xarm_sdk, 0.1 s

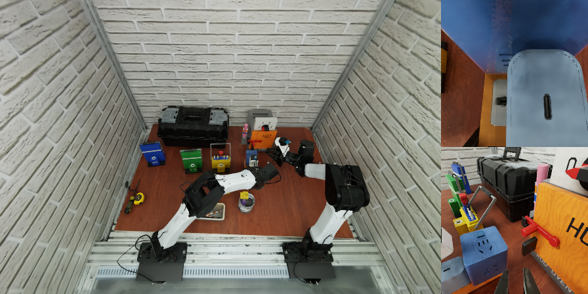R 442 -187 145, 53 82 -23, 84 -54 1, 13. L 350 -95 52, 63 1 -78, -4 -100 -5, 49. Camera -117 68 885, 62 0 -78, 0 -100 1
right.set_servo_cartesian([441.5, -186.9, 145.3, 178.6, -76.9, 58.8])
right.set_gripper_position(124)
left.set_servo_cartesian([349.8, -94.6, 51.6, -176.7, -38.8, -4.6])
left.set_gripper_position(462)

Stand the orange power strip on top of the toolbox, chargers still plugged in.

right.set_servo_cartesian([442.0, -188.9, 145.4, 178.5, -76.9, 58.5])
right.set_gripper_position(118)
left.set_servo_cartesian([356.6, -101.5, 64.0, -179.5, -41.4, -2.3])
left.set_gripper_position(71)
